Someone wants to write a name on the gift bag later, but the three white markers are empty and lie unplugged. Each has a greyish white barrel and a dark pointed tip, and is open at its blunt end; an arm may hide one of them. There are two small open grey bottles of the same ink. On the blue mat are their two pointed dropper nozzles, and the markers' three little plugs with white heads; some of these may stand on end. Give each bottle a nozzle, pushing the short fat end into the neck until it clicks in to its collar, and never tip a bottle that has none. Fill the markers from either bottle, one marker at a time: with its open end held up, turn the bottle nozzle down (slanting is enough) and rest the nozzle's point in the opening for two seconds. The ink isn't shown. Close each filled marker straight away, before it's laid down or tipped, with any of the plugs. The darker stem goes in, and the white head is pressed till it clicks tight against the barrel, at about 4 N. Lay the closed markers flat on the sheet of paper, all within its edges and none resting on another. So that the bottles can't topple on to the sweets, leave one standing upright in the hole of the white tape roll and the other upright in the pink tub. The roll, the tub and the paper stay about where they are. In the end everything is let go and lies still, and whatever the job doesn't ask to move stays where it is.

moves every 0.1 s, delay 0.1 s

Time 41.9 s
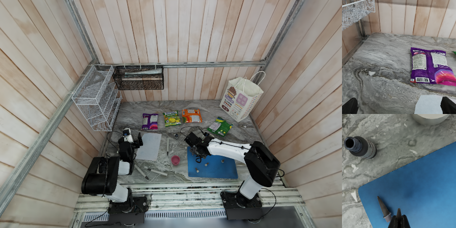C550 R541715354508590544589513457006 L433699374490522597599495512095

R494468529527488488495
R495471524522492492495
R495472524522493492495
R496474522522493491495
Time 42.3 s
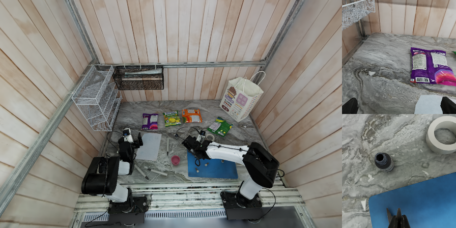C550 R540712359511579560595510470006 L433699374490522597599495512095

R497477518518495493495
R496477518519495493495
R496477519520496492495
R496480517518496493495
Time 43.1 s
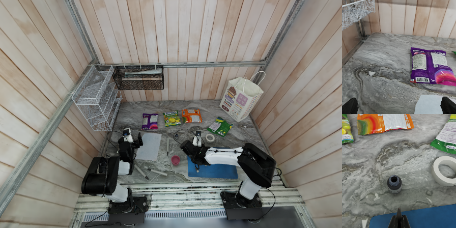C550 R538710364515560578598499482006 L433699374490522597599495512095

R497480511510500499495
R497481509508501500495
R498484507507501500495
R498486506506501501495
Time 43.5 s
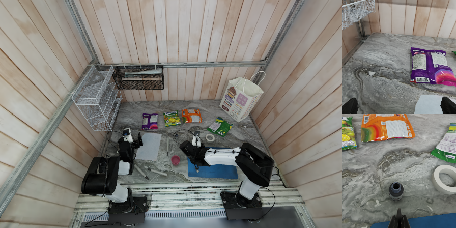C550 R538709366516555582599497483006 L433699374490522597599495512095

R498487505505501501495
R499490504503501501495
R499492503
R498494502
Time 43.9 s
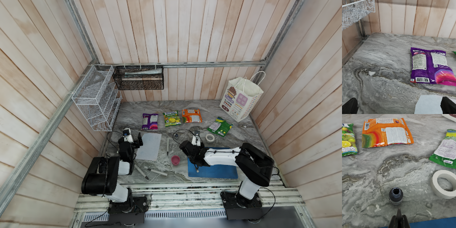C550 R538707367517552584598497482006 L433699374490522597599495512095

R497494502
R497494502
R498495501
R499497500
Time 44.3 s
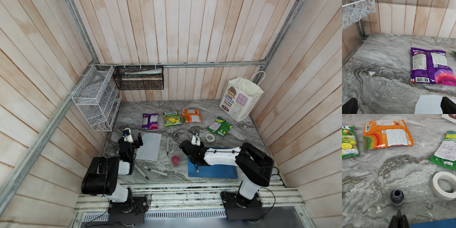C550 R537706367517551584598498482006 L433699374490522597599495512095

hold
hold
hold
hold
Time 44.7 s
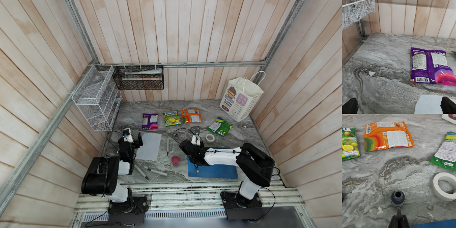C550 R537705367516551584598498482006 L433699374490522597599495512095

R496491511507498500495
R491481522515495499495
R493476528522495498495
R498478527525497496495
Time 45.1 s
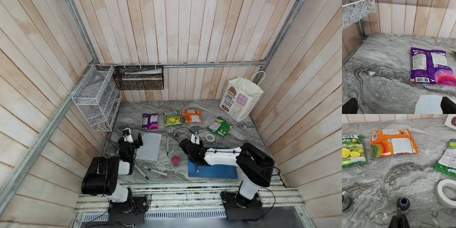C550 R534700371512542590599501487006 L433699374490522597599495512095

R508493521525500494495
R513505516525502494495
R513511511522503495495
R510507510519504498495
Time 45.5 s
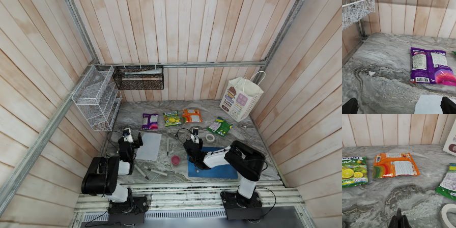C550 R537703376514522596599495486006 L433699374490522597599495512095

R507500508517504501495
R506497505514503502495
R506501503509502501495
R506504502506501501495
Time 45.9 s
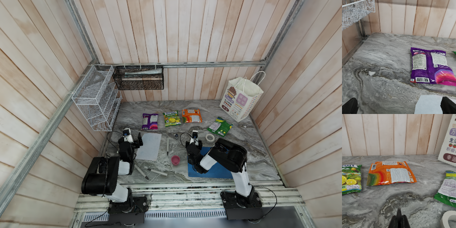C550 R537704377517509598598497483006 L433699374490522597599495512095

R505508502503500501495
R504513501
R503514501
R503513501
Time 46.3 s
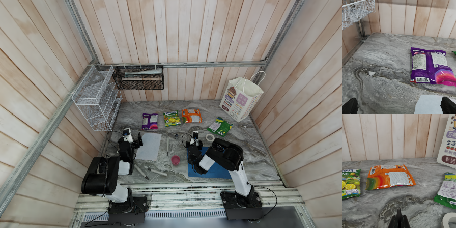C550 R538704378518507598598499482006 L433699374490522597599495512095

R503510501
R503509501
R503509501
R502509501
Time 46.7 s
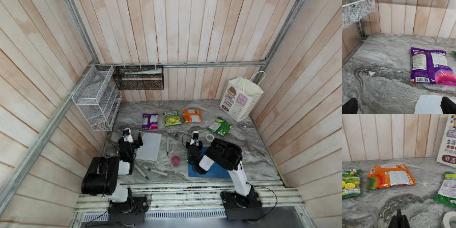C550 R538705378518506598598500482006 L433699374490522597599495512095

R502509501
R500505500
R499502500
hold
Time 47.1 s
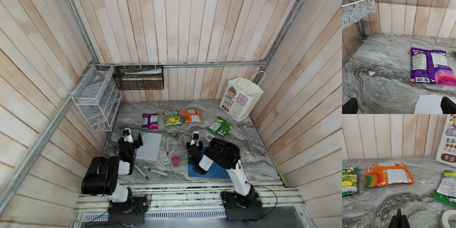C550 R539706378518506598598499482006 L433699374490522597599495512095

hold
R501502499
R501502499
R501502499
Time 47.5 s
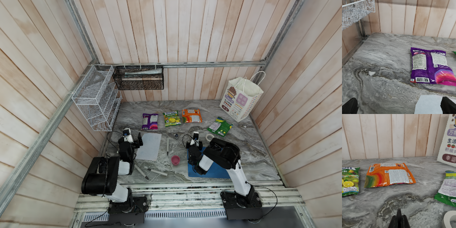C550 R538707378517507598598499483006 L433699374490522597599495512095

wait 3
R501503500
R501504500
R501505500
R501504500
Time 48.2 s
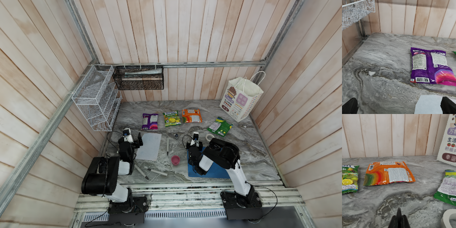C550 R539708378518507598598498483006 L433699374490522597599495512095

R501503500
R501503500
R500503500
R500503500
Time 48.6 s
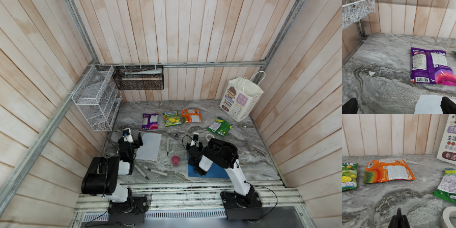C550 R539710378518507598598498483006 L433699374490522597599495512095

R500503501
R500504501
R500504501
R500503501
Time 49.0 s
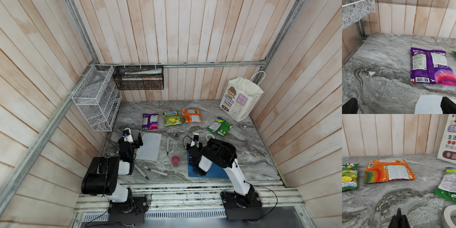C550 R539710378517506598599500483006 L433699374490522597599495512095

R500503501
R500504501
R500504501
R500503501
R500504501
R499503501
R499503501
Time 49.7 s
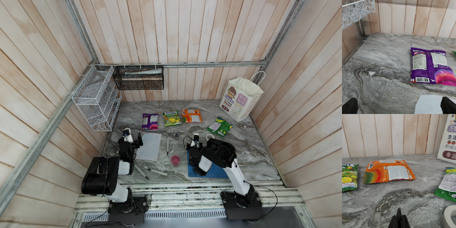C550 R539710378517506598598500483006 L433699374490522597599495512095

R500503500
R500503500
R500503499
R500503499
R500503499
R500503499
R500503499
R500503499
R500503499
R500503500
R500502500
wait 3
R503514497497500495495
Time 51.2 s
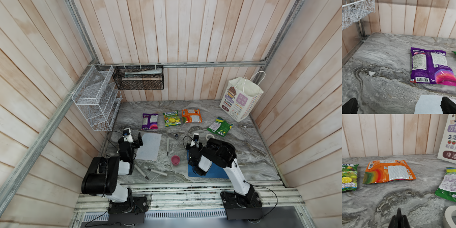C550 R539710378517506598598500483006 L433699374490522597599495512095

R505526495493499491495
R507536493490499488495
R510544490486499484495
R513551487483498480495
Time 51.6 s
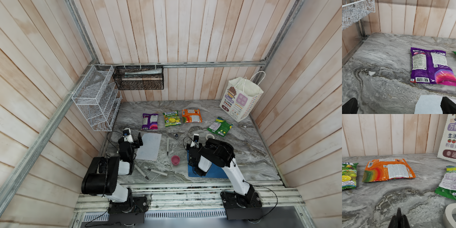C550 R539712378517506598598500482006 L433699374490522597599495512095

R516560484479498476495
R516559485480498476495
R514558485480498477495
R515558485480498477495
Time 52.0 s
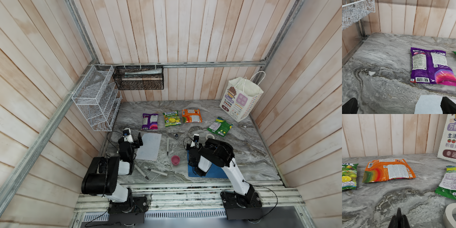C550 R539712378518505598598501482006 L433699374490522597599495512095

R514557485480498477495
R511547488483498481495
R508537492487499484495
R506527494490499488495
R503517497493500492495
R502508498496500495495
R500498500499500499495
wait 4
R500491500
R499484500
R497471500498497498495
R496460499499495500495
R489455488498489503495
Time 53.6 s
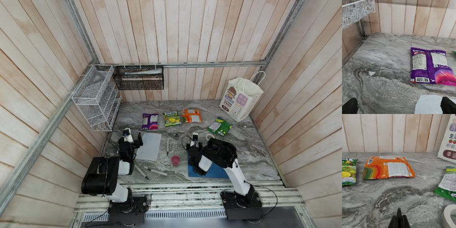C550 R539711377516511598598491485006 L433699374490522597599495512095

R480451479499484507495
R481458479501486509495
R474468474500485510495
R473476470499485510495
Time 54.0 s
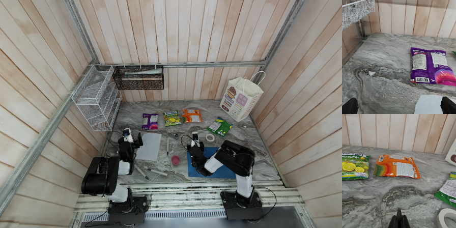C550 R535704371503518598599488499006 L433699374490522597599495512095

R472477465499485510495
R470472464499485512495
R469471465499486513495
R469472465498487513495
